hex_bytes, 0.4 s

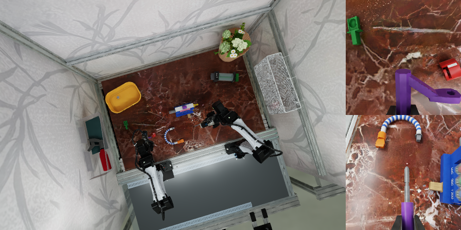R 207 1228 10, -62 75 -23, -40 -4 92, 12. L -202 1264 -116, -23 88 41, 97 23 6, 13. Camera 1378, 0 100 5, 100 0 0

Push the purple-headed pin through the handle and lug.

7D2A176FF7A784B896EF893590F7758968E1980FFF
